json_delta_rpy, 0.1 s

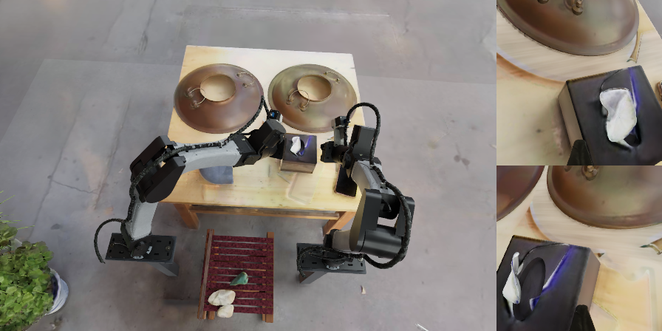R 348 -277 581, 65 36 -67, 21 -93 -29, 0. L 351 -127 586, 59 -45 -67, -35 -89 29, 0. Camera -193 -42 1437, 47 2 -88, 5 -100 1

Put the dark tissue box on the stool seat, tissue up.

{"right": {"position": {"x": -0.7, "y": 0.2, "z": -11.3}, "rotation": {"roll": 0.0, "pitch": 0.2, "yaw": 0.0}}, "left": {"position": {"x": 0.5, "y": -0.5, "z": -11.0}}}
